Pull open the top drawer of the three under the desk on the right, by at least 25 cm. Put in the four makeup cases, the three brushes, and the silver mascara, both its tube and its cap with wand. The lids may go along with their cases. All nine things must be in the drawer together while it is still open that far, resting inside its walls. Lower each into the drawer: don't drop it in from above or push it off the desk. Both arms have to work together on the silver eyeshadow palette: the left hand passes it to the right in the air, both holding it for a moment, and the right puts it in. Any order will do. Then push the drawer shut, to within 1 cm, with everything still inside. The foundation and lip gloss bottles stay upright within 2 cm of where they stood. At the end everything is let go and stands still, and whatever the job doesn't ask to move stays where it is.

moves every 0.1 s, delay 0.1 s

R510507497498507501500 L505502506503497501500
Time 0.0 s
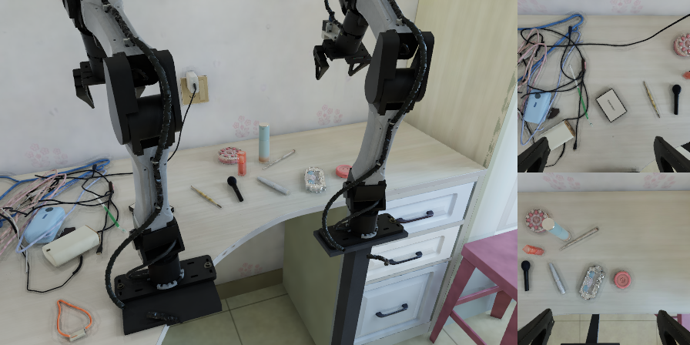C530 R550573503486588546595499532093 L420574455487588545594497533094

R519515493496513502500 L510503513507493502500
R535528486492522503491 L529511518509495502500
R547535480491528504491 L543514520511497502500
R556541476490532505488 L556518521512500502500
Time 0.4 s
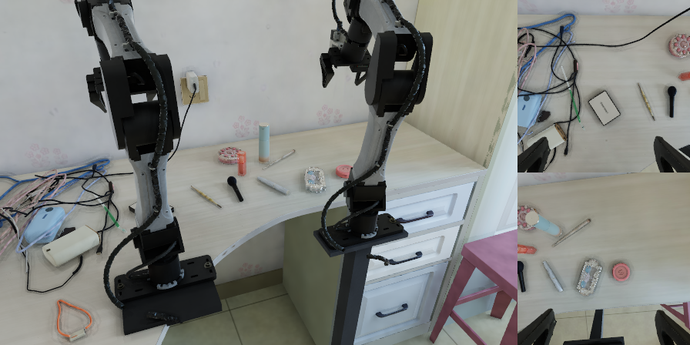C530 R556580500490591541598502519087 L428579458487587547595497532094

R559544475489534506492 L561520524512500501500
R560545476490535508489 L563521526513501500500
R560546477491535510492 L563522528513500499500
R559546478493534511489 L564522528514500498500
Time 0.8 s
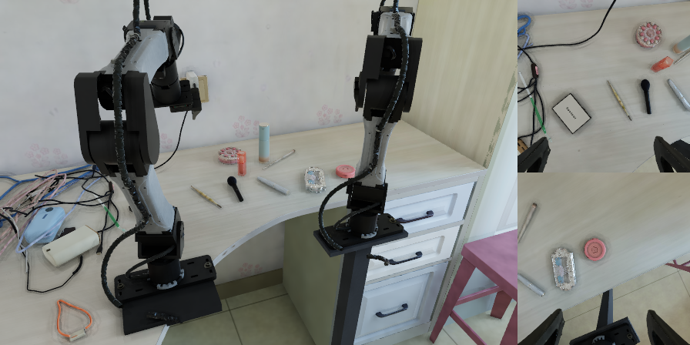C530 R578596492499596529598507480073 L453589463493585553598496519094

R559547481494533512492 L565520528514501497500
R559549484498531515488 L567521529513501497495
R559551486501530516492 L568523530512502497495
R558553488507528517487 L569524529512502496500
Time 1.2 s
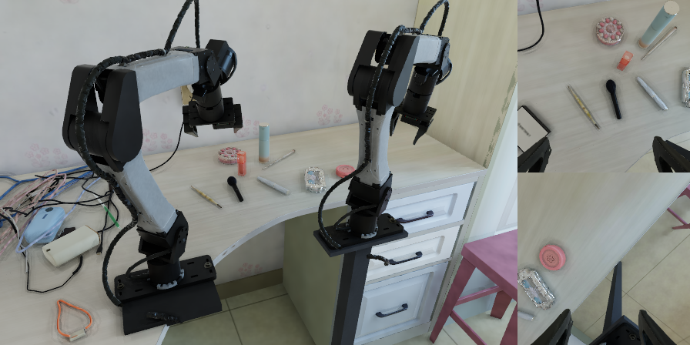C530 R599612483497597522580516443059 L477600468501581559599494508090

R557554492512525516491 L569524527512503496500
R555557493519523515486 L569524527512503496500
R555558494524521513490 L571524526511504496500
R544564493525519512487 L570526525510504496500
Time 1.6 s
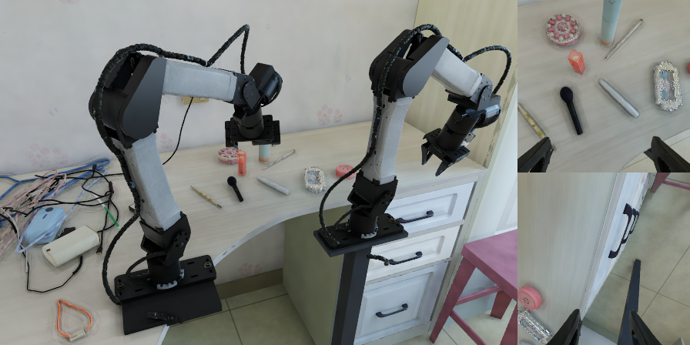C530 R618632477488594532553534422042 L501611474507578562600493498089

R535568494524516511492 L571524524510504496500
R514563502519510510495 L571519525511505496500
R501554510515504508500 L571516526511505495500
R493536513511501505500 L561512523510504495495
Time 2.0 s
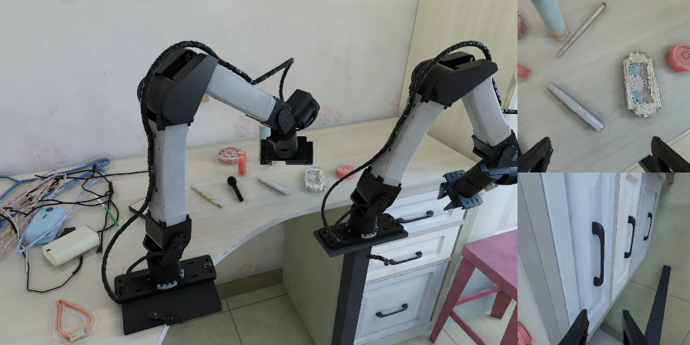C530 R627656472483585550529553421032 L522626477513577563599494488089

R491524512508499504500 L551511520508503496495
R493511509506499503500 L537505516507501497500
R494505507504499503500 L528501514506500498500
R493501505503499503500 L516497510505499498500
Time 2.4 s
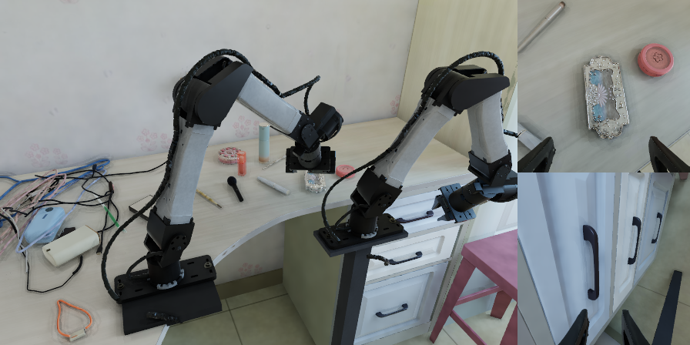C530 R627664474481581555528558424031 L538633481518574565598492482085

R492501504503499504500 L509495508504499499500
R490501503502499505500 L504494507504498499500
R490501503502499505500 L503495506504498500500
R491500502501499504500 L503495506503498500500
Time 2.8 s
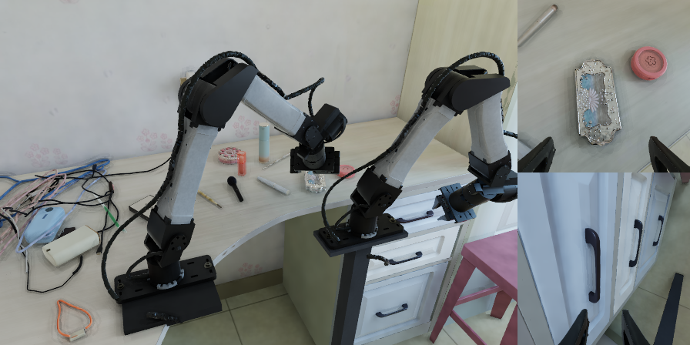C530 R627664474482580557528560425031 L540633482519573566598492482085

R492500501501499503500 L503495506503499500500
R494500500 L503496505
R496500499 L502498503
R498500499
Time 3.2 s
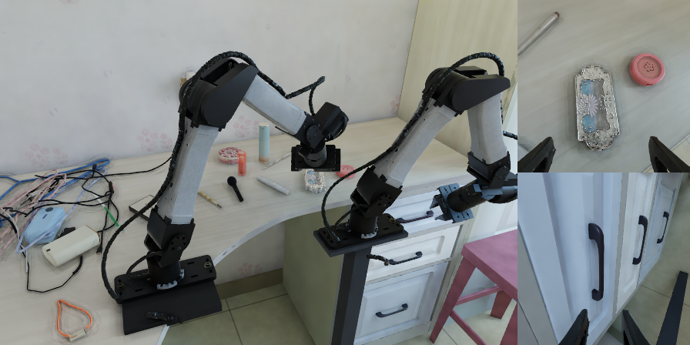C530 R625664475479579557528561426031 L540632483518571568598492483085

hold
hold
hold
hold
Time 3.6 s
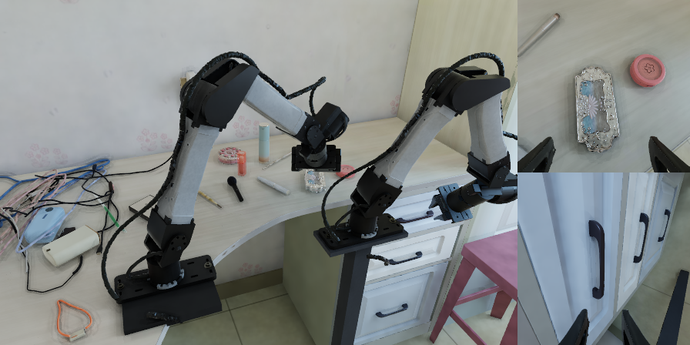C530 R625664475478579557527561426031 L541632484518571568598492483085

R498509507500501500495 L501511501498499502500
R495518515500501500495 L502523503497498504500
R492527524500501500493 L501533502495497506500
R494530528500501499495 L498537499494497507500
R501527526501503497500 L495533497495497506500
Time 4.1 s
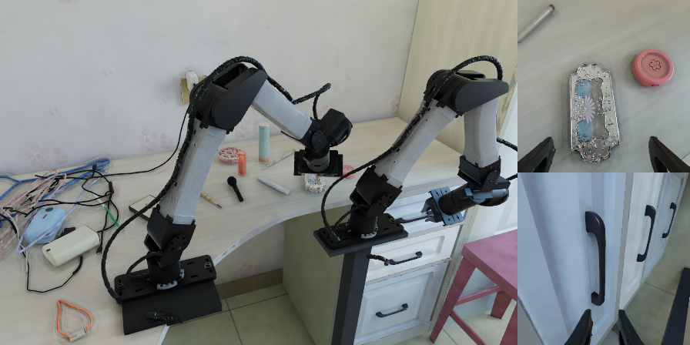C530 R620670479475579556527561426024 L542638485515573567599495484085

R506524524501504496500 L494527497495498505500
R508519520502504496500 L494523497496498504500
R508516518502504496500 L495521497497499504500
R508509512501504496500 L495514497497499503500
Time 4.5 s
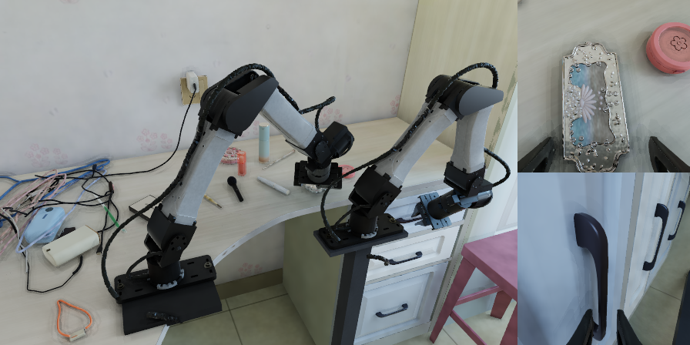C530 R618678485475579556527561426023 L542647485510576564599499485085

R509504508501503497500 L496508498
R509500505501503497500 L497505498
R508500504501502498500 L496505498
R508500504501502498500 L496505497
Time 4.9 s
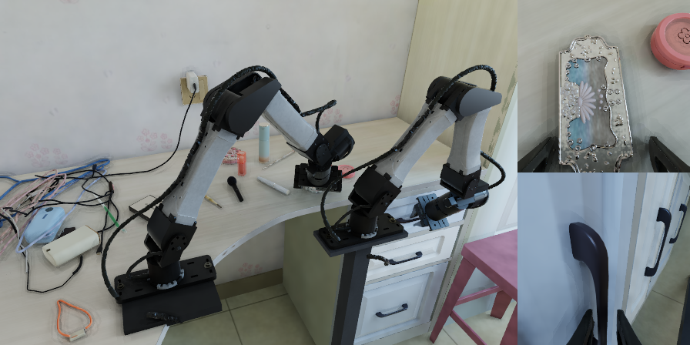C530 R618680487476579556527561426023 L542648485509577564599500485085

R507500503 L496505497
R507499503 L495505497
R505499503 L496505497
R504499502 L496505497
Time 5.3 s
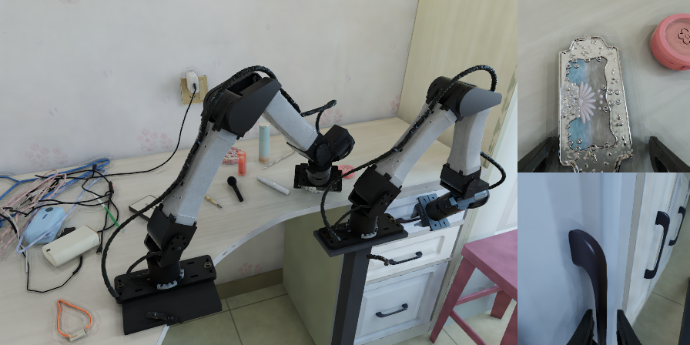C530 R619680487478579557526561425023 L542648485509577564599500485085

R503499502 L496505497
R502499501 L496504497
R502499501 L496505497
R502499501 L497504498
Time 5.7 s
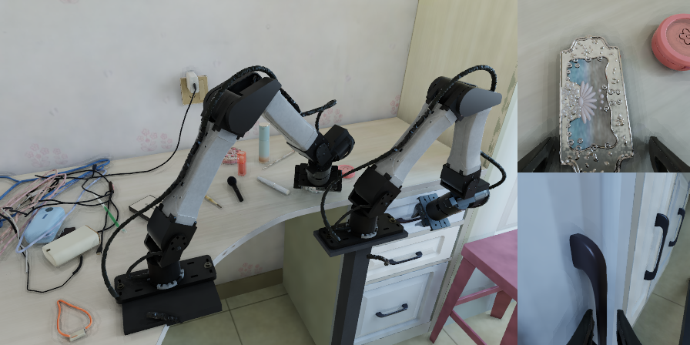C530 R619680487478579557526561425022 L541648485509577564599500486085

L497504498
L497504497
L498504497
L498504497
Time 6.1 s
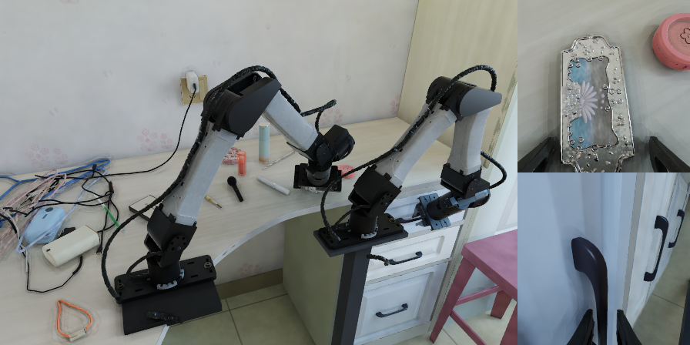C530 R620680488479579557526561425022 L541648485509577563599500486084

L498503498
L499503498
L499503498
L499503498
L499503498
L499503498
L499503498
L499503499
L499503498
L499503498
L499503498
R499500500500500500478 L499503499500500500460
R499500500500500500478 L499503499500500500460
R499501499499500500493 L499502499499500500479
R500501499499500499494 L499502498499501500488
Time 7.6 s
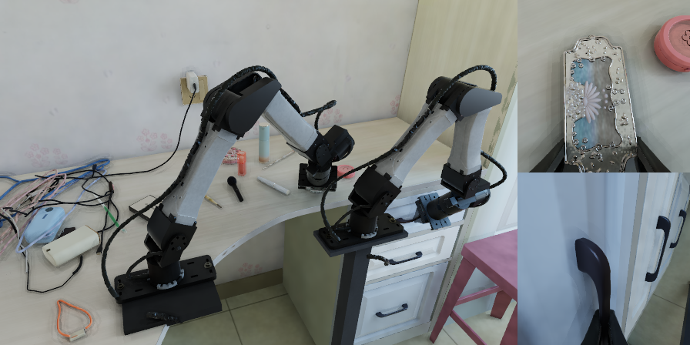C530 R620680488478579558526562426007 L541648485508576564599500487058

R500501499499500499494 L499502498499501501488
L500502498499501501488
R502501491 L495490494497501504490
R506501482 L490478491494501507490
R512501463 L485454486494504509490
R517501446 L483432483496507508490
R522501433 L489404485503517505490
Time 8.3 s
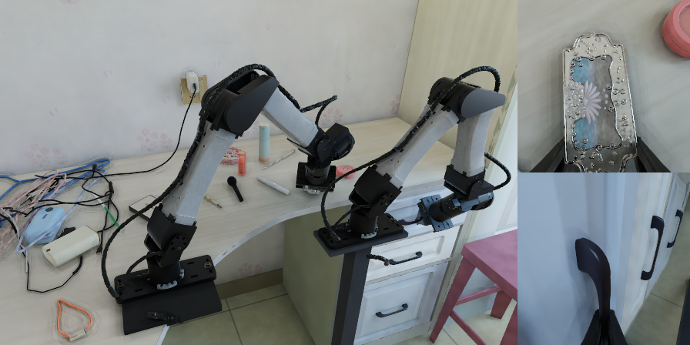C530 R621680484478579558526562426007 L537647481503582557599507485058

R524501428 L500381494511525500490
R524501428 L505374502519535497490
R524500428 L505380505523542497490
R524500428 L502407506525547499490
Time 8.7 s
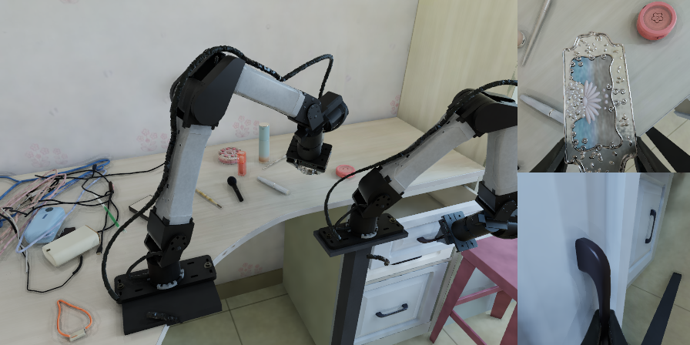C530 R629680463479578558526562426007 L533624473512583554591512461058

R525501428 L497431506526548501490
R525501428 L496449508526546501490
R525501429 L499452510528544498490
R524501434 L503447515528538494490
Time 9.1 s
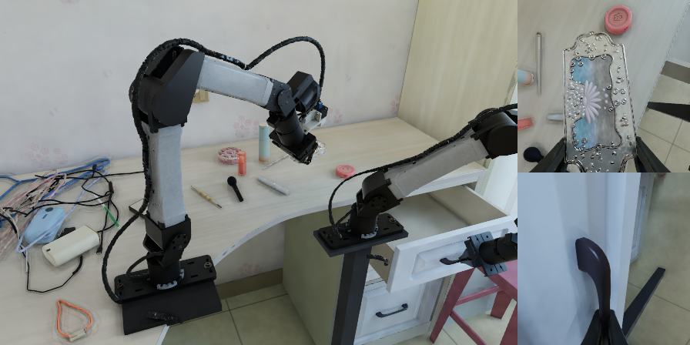C530 R636680441478578559526563427007 L526617470529582549565521427058

R523501438 L504443518528531491490
R518501453 L508441521526523489490
R514501465 L509443521524516488490
R509502480 L512445520522510488490
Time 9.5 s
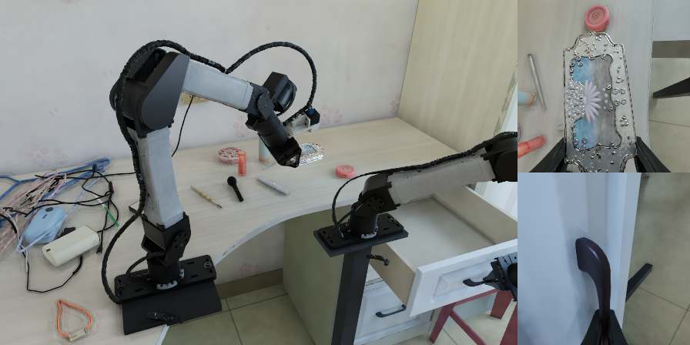C530 R643680424478578559526563427007 L521617470541580545542527413058

R506502488 L513446519520506488490
R505502492 L514446519520504488490
R505502493 L514445520519502487490
R505502493 L513446521519501487490
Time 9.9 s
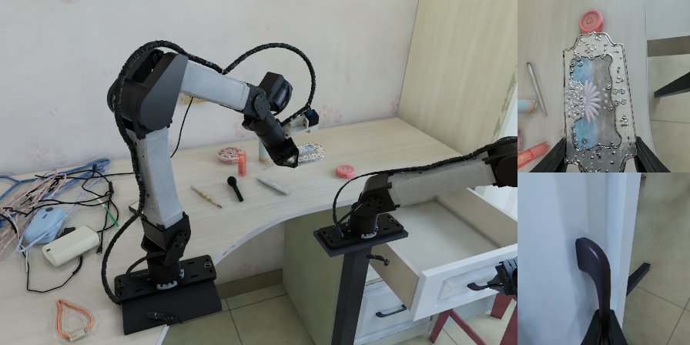C530 R643680422478578559526563427007 L521617469544579543536529411058

R505502493 L512446521518500487490
R504502494 L512450520517500488490
R504502495 L511459517514500490490
R504502496 L510471514510500493490
